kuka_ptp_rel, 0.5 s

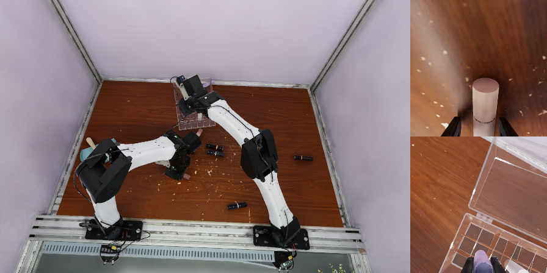R joints 40 135 127 -37 1 1, 500 77 136, 55 41 -73, 59 -81 0, 15. L joints -44 106 66 -50 1 -111, 226 87 14, -2 1 -100, 92 -38 -2, 37. Camera -107 -17 898, 51 0 -86, 4 -100 2

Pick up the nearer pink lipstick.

R: PTP_REL {A1 -0.11, A2 0.13, A3 -0.87, A4 0.81, A5 0.01, A6 0.28}
R: GRIP(11.4)
L: PTP_REL {A1 -0.03, A2 -0.19, A3 -0.09, A4 -0.29, A5 0.32, A6 -0.02}
L: GRIP(32.0)
